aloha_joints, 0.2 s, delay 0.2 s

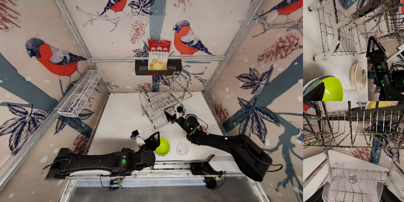R joints 33 82 26 56 -2 -1, 345 -73 218, 82 58 0, 58 -82 0, 72. L joints -87 54 36 -17 -53 -94, 150 53 214, 82 -44 -36, 8 -54 84, 90. Camera -48 62 797, 64 0 -77, -1 -100 -1
[-1.519, 0.941, 0.625, -0.304, -0.917, -1.639, 1.00, 0.578, 1.427, 0.462, 0.980, -0.036, -0.011, 0.79]

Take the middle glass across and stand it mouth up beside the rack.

[-1.589, 0.922, 0.596, -0.214, -0.997, -1.781, 1.00, 0.701, 0.941, 0.276, 0.570, 0.105, 0.154, 0.35]
